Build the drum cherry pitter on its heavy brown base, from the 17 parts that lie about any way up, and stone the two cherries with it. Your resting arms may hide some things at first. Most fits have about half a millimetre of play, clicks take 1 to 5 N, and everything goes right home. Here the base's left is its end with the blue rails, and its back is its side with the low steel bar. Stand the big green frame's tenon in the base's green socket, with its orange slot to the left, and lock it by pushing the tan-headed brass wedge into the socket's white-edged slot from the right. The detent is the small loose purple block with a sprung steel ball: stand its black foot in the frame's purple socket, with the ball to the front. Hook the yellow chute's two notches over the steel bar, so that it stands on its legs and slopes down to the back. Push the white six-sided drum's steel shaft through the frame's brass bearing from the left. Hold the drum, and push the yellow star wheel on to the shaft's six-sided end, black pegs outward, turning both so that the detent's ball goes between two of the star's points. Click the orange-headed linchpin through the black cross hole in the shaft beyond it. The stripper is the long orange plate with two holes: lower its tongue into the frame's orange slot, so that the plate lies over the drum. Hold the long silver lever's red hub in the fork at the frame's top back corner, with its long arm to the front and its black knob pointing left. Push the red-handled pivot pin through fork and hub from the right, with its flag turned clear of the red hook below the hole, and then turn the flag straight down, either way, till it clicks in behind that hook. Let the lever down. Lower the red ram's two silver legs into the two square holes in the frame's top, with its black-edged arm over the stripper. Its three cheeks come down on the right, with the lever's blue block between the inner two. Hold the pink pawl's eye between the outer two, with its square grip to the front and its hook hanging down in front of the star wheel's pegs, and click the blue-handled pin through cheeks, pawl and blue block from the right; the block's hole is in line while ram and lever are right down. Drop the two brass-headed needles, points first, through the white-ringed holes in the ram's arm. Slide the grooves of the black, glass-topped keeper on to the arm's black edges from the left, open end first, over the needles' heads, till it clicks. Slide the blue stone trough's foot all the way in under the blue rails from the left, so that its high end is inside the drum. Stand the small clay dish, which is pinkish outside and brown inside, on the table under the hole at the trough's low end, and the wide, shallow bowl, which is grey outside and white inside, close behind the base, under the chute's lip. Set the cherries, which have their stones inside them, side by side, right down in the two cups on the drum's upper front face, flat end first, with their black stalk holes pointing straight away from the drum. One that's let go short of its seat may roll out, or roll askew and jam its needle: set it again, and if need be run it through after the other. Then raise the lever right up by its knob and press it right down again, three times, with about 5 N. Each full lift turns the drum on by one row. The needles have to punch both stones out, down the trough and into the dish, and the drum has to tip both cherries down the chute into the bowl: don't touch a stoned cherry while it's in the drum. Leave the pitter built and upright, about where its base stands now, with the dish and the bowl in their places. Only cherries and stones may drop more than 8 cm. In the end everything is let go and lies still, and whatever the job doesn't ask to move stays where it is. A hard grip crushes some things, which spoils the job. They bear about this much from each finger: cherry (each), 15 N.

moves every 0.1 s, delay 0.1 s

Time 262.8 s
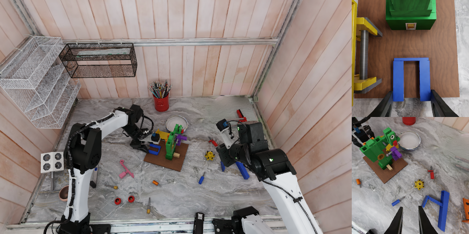C551 R543657339467575557586499552019 L467714371544587480466496406050

L505498462490524499490
L505498462490523499490
L504498463490521500490
L503498464490520500490
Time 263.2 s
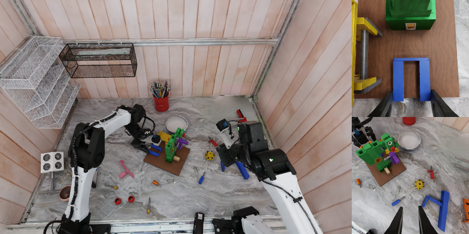C551 R543657339467575557586499552019 L468714370542587476456496410050

L503498464490518500490
L502498465490516500490
L501499472493513500490
L501499478495511500490
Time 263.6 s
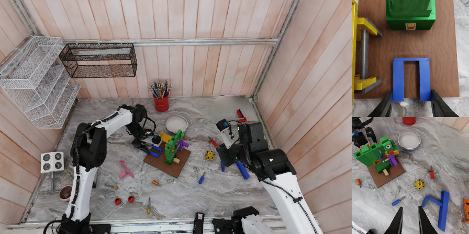C551 R543657339467575557586499552019 L469714370542587474453496412050

L500500482496510500490
L500500485497510500490
L500500485497510501490
L500500488499509500490
L500500491500509500490
L500501494501508500490
L500501497502507500490
L500501497502507500490
L500501497502507500490
L500501497502507500490
L500501497502507500490
L500501497502507500490
L500501497502507500490
L500501497502507500490
L500501498502507500490
L499501498502506500490
